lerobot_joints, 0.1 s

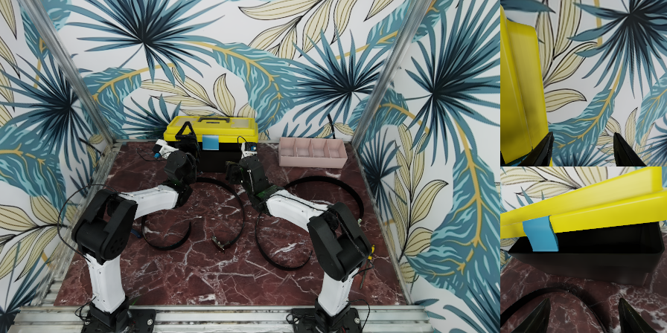R joints 34 103 66 14 10 25, 459 -29 184, 84 37 -39, 23 -91 -34, 64. L joints -26 113 69 58 -29 -86, 536 132 278, 98 6 18, -18 3 98, 57. Camera -106 -59 894, 62 -2 -79, -1 -100 2
{"right_j1.pos": 34.0, "right_j2.pos": 103.2, "right_j3.pos": 66.5, "right_j4.pos": 14.4, "right_j5.pos": 10.3, "right_j6.pos": 25.4, "right_grip.pos": 69, "left_j1.pos": -26.0, "left_j2.pos": 113.3, "left_j3.pos": 68.6, "left_j4.pos": 58.1, "left_j5.pos": -29.4, "left_j6.pos": -85.8, "left_grip.pos": 61}

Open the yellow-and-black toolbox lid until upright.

{"right_j1.pos": 34.0, "right_j2.pos": 103.2, "right_j3.pos": 66.5, "right_j4.pos": 14.4, "right_j5.pos": 10.3, "right_j6.pos": 25.4, "right_grip.pos": 69, "left_j1.pos": -26.0, "left_j2.pos": 115.2, "left_j3.pos": 67.6, "left_j4.pos": 55.2, "left_j5.pos": -29.9, "left_j6.pos": -85.9, "left_grip.pos": 61}
